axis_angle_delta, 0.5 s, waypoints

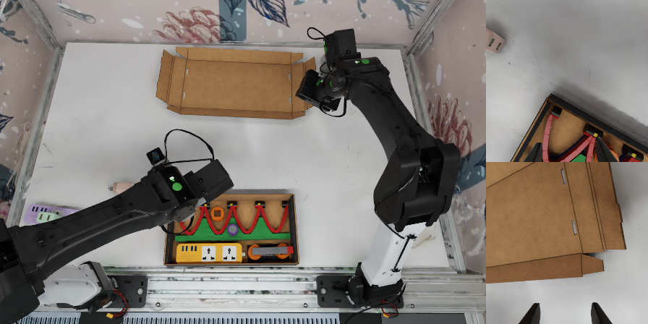R 471 -185 129, 38 26 -89, -24 -90 -37, 42. L 208 126 114, 38 18 -91, 51 -86 4, 43. Camera -12 -4 847, 38 -2 -92, 0 -100 2

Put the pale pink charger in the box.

right position: 0.0 0.0 0.0; gripper: 4.2
left position: 1.8 9.4 0.2; rotation: -0.18 0.19 0.97 36.2; gripper: 4.7
